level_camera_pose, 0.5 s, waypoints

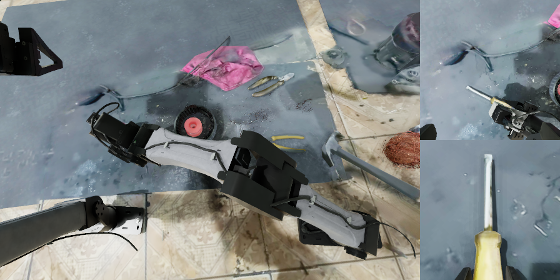R -293 552 202, -59 74 33, 49 0 87, 31. L -338 264 250, 3 88 47, 100 -2 -4, 92. Camera 569, -4 94 34, 100 4 0
R427638300441574533549500587031 L416566312503588547600498496092

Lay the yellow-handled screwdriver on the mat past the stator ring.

R426638302440571537552500585020
